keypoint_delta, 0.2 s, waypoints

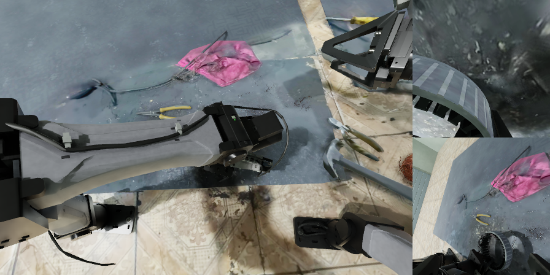R 213 261 239, -73 45 51, 63 74 25, 92. L 24 501 125, 1 99 15, -28 14 -95, 17. Camera 539, -3 94 34, 100 3 0

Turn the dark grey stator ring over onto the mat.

R499515494496503492497519471 L488518496473499484477500507
